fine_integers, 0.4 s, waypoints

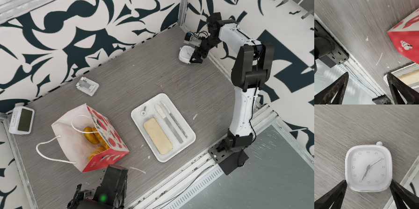R 483 -470 44, 34 24 -91, 56 -83 -1, 91. L 119 183 138, 1 4 -100, 83 -56 -1, 83. Camera 149 -10 747, 27 -17 -95, -55 -83 -1
48311,-46961,4431,-28142,-8551,-6087,9144,11871,18274,13813,-27501,-14570,-472,8326

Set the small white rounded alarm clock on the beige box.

48524,-47002,3512,-28288,-8370,-5904,6828,11878,18282,13817,-27486,-14580,-482,8406
